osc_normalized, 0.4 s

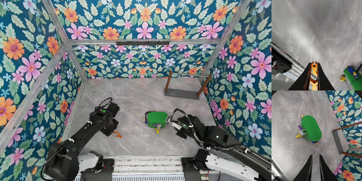R 185 -166 200, 64 27 -72, 74 -47 48, 18. L 186 230 103, 7 1 -100, 81 -58 5, 15. Camera -114 71 888, 63 0 -78, -2 -100 -1

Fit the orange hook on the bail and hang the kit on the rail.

[-0.057, 0.134, 0.001, -0.067, -0.177, 0.232, 0.63, 0.039, -0.261, 0.075, -0.077, -0.011, -0.299, 1.00]
